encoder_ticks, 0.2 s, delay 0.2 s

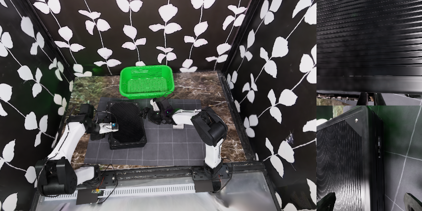R joints 37 108 57 9 -28 53, 328 39 73, 24 77 -58, 5 -61 -79, 92. L joints -4 69 48 -57 15 85, 228 258 105, 18 -27 -95, -98 -8 -17, 9. Camera -167 -14 979, 54 -3 -84, -6 -100 0
2470,3273,2697,2151,1724,2652,92,2008,2835,2599,1398,2216,3016,9

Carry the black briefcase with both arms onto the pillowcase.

2479,3306,2713,2189,1708,2663,93,2009,2832,2602,1401,2227,3008,0
